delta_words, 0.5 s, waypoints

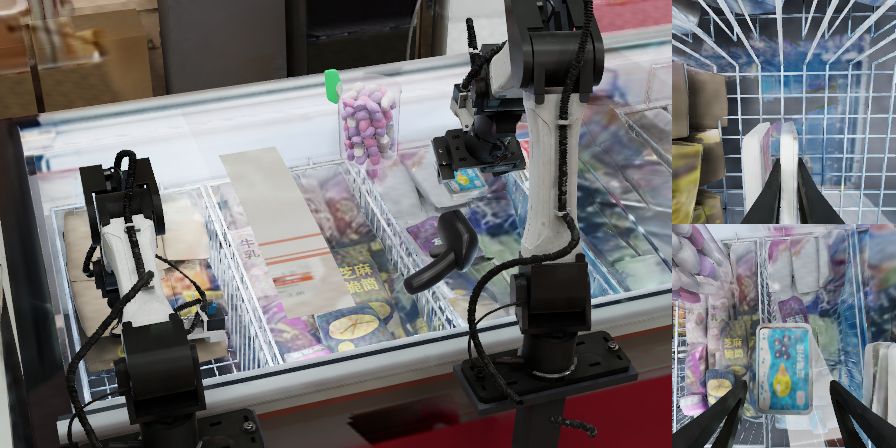R 204 915 1436, -14 86 48, 97 2 26, 85. L -253 1212 1299, 32 94 10, 30 0 -95, 15. Camera 1351, 0 58 82, 100 0 0

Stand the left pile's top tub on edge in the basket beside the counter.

R down 14 near 10 tipnear 2 cw 1 tipright 1 open 1 L right 0 close 3
